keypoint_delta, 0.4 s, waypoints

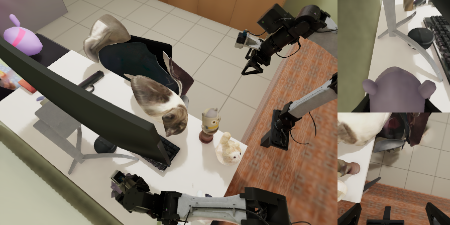R 316 555 576, -40 90 15, 35 1 94, 95. L -173 730 144, -73 52 44, 56 10 82, 55. Camera 852, 0 85 53, 100 0 0

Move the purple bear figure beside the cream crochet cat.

R500500500 L632453477514504503517509528
